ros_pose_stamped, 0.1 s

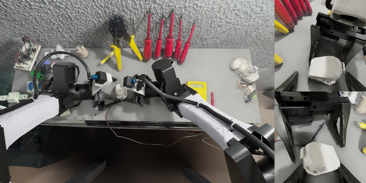R 401 108 13, 1 88 -47, 100 -1 -1, 61. L 400 147 27, 22 -88 -43, -94 -31 15, 83. Camera 259 38 622, 23 5 -97, 7 -100 -3
right_pose: {position: {x: 0.4011, y: 0.1082, z: 0.0127}, orientation: {x: -0.612, y: -0.601, z: -0.364, w: 0.364}}
right_gripper: {position: 0.0615}
left_pose: {position: {x: 0.4005, y: 0.1469, z: 0.0270}, orientation: {x: 0.707, y: -0.464, z: 0.392, w: 0.362}}
left_gripper: {position: 0.0829}

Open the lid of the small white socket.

right_pose: {position: {x: 0.4012, y: 0.1082, z: 0.0128}, orientation: {x: -0.611, y: -0.601, z: -0.364, w: 0.364}}
right_gripper: {position: 0.0504}
left_pose: {position: {x: 0.3970, y: 0.1475, z: 0.0345}, orientation: {x: 0.685, y: -0.495, z: 0.426, w: 0.321}}
left_gripper: {position: 0.0838}
